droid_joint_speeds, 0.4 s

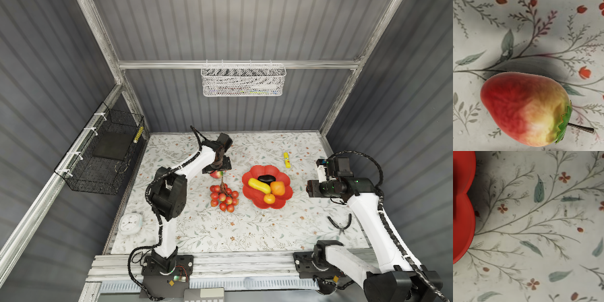R joints -1 58 55 -60 1 0, 237 -310 174, 45 -1 -89, -2 -100 0, 65. L joints -30 114 95 -56 -11 -37, 400 112 104, 31 4 -95, 15 -99 1, 88. Camera -126 70 876, 64 -1 -77, -2 -100 0

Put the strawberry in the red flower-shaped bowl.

[0.00, 0.00, 0.00, 0.01, 0.00, 0.00, 0.32, 0.00, -0.01, -0.02, 0.02, 0.00, 0.01, 0.08]
